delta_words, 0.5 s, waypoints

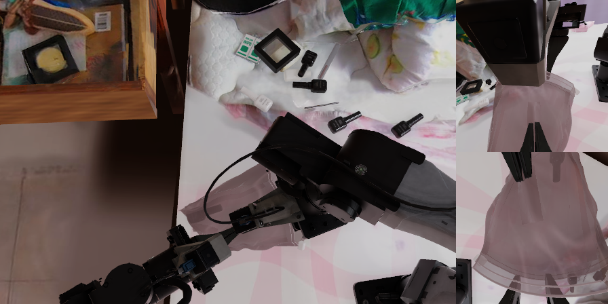R 103 654 116, -12 99 4, -35 -8 93, 27. L 10 660 75, 84 14 52, 50 15 -85, 3. Camera 815, 0 96 29, 100 0 0

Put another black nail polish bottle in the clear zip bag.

R right 46 up 16 away 13 cw 2 open 1 L left 1 down 4 tipnear 1 tipleft 1 close 3
